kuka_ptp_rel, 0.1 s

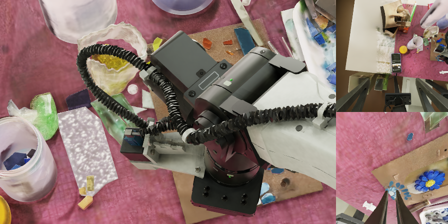R joints 23 112 79 -57 0 -34, 327 -92 40, 0 -1 -100, 84 -54 1, 16. L joints 12 78 99 -83 6 11, 280 272 306, 47 0 -88, 0 -100 0, 94. Camera 150 46 772, 36 -14 -92, -35 -94 0

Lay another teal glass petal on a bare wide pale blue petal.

R: PTP_REL {A1 0.09, A2 0.19, A3 -0.37, A4 0.71, A5 -0.16, A6 -0.79}
R: GRIP(15.0)
